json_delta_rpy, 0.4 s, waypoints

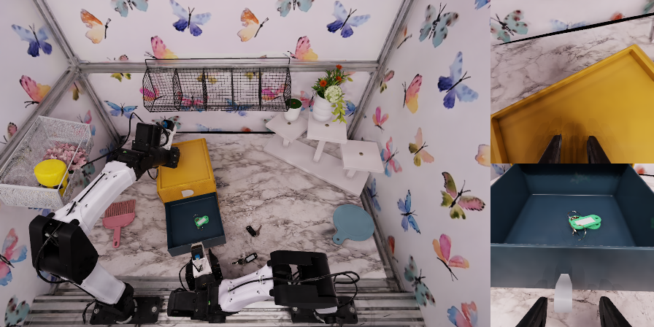R 138 74 93, 88 24 -41, 26 -96 1, 45. L 448 186 237, 70 -18 -69, -25 -97 -1, 21. Camera -117 -62 893, 62 0 -78, 0 -100 0

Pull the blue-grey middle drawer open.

{"right": {"position": {"x": 2.8, "y": 1.9, "z": 74.5}, "rotation": {"roll": -2.5, "pitch": 10.1, "yaw": 23.4}, "grip": 0.53}, "left": {"position": {"x": -12.7, "y": 4.4, "z": -26.7}, "rotation": {"roll": 1.2, "pitch": 5.3, "yaw": 0.1}, "grip": 0.23}}
